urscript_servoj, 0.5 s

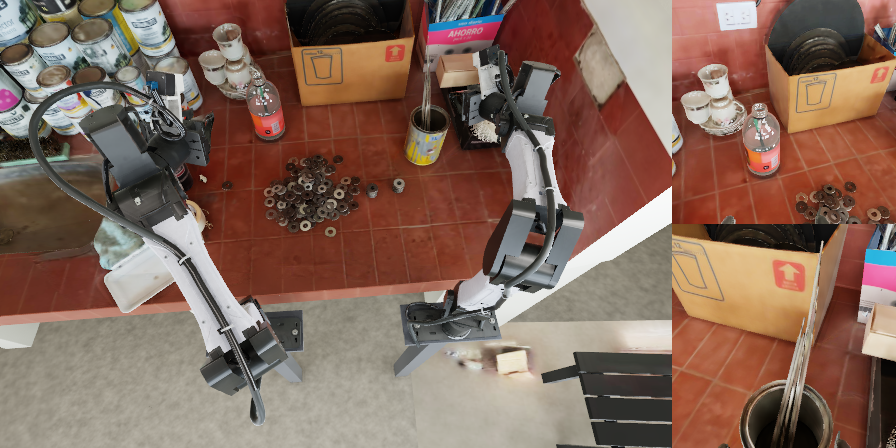R joints -18 86 74 -17 -35 -17, 449 -268 289, 86 34 -39, 37 -93 -1, 43. L joints 30 58 80 -44 45 16, 289 263 417, 93 -27 -26, -28 -96 0, 33. Camera -198 44 902, 47 -1 -88, -5 -100 -2
servoj([-0.3118, 1.5037, 1.2965, -0.2971, -0.6164, -0.2937]) # right
rq_move(135) # right
servoj([0.5180, 1.0157, 1.3967, -0.7657, 0.7804, 0.2804]) # left
rq_move(162) # left

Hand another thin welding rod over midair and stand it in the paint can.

servoj([-0.3129, 1.5036, 1.3013, -0.2971, -0.6165, -0.2938]) # right
rq_move(133) # right
